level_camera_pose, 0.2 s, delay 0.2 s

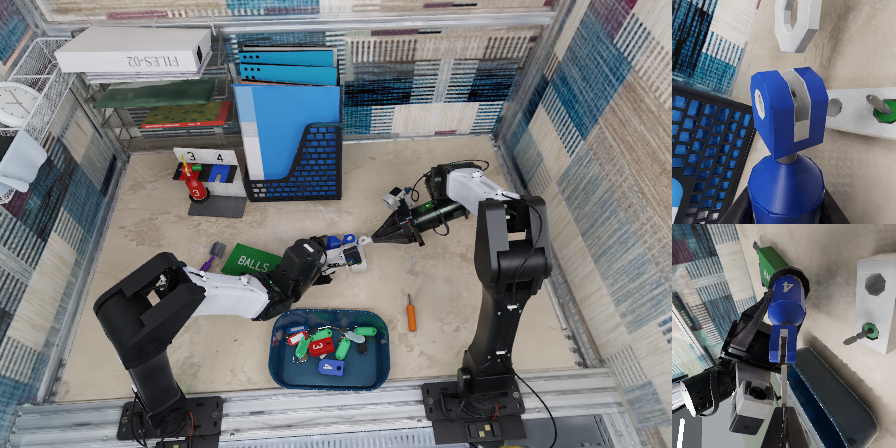R 90 751 474, -89 40 -21, 43 89 -14, 3. L -25 807 483, 37 46 80, 33 74 -58, 40. Camera 889, 0 83 56, 100 0 0
R523688368411540479543589486003 L494702371537546580533574442040

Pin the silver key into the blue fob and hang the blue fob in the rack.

R521688369410539480542590485000 L494702371537546580533574442000
